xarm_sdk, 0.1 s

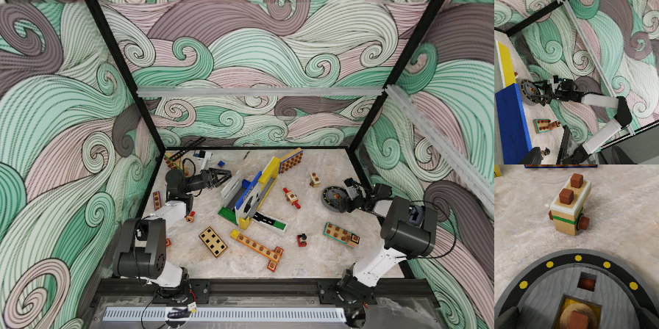R 387 -378 46, 67 47 -57, 58 -82 0, 90. L 336 132 285, 25 -96 8, -47 -5 88, 53. Camera -116 52 876, 65 1 -76, 0 -100 -1
right.set_servo_cartesian([386.9, -378.4, 46.1, -179.9, -55.2, 35.1])
right.set_gripper_position(797)
left.set_servo_cartesian([336.3, 132.0, 285.4, 84.7, -27.6, 17.1])
left.set_gripper_position(470)

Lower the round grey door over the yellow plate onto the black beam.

right.set_servo_cartesian([392.9, -379.8, 57.5, -182.6, -57.2, 37.6])
right.set_gripper_position(435)
left.set_servo_cartesian([336.1, 131.9, 285.5, 84.6, -27.6, 17.0])
left.set_gripper_position(474)
